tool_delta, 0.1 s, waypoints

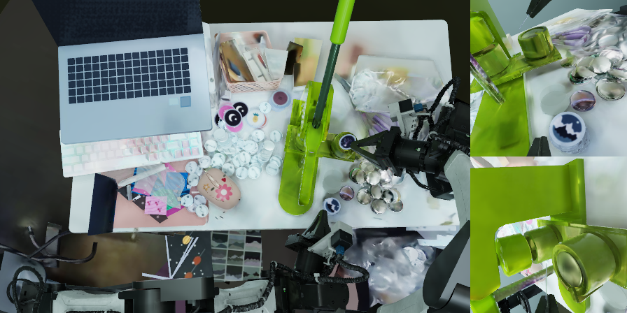R 252 839 240, -76 56 31, 52 83 -22, 1. L 186 905 105, 32 22 92, 88 30 -38, 0. Camera 954, 0 97 25, 100 0 0

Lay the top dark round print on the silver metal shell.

R504504505501500500499 L533495486496506491501
